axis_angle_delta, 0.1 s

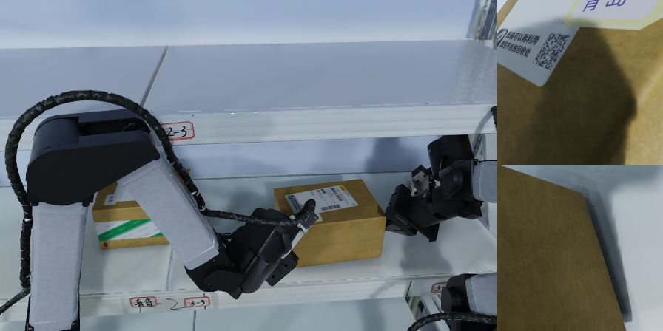R 239 -259 76, 53 38 -76, -25 -78 -57, 0. L 228 -46 56, 83 -39 -41, -56 -63 -54, 0. Camera -346 50 573, 86 -6 -51, -7 -100 0

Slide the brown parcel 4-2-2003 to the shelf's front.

right position: -2.2 2.2 -0.8; rotation: 0.69 0.42 0.58 8.3
left position: -1.6 -2.1 1.5; rotation: -0.64 0.17 -0.75 7.0
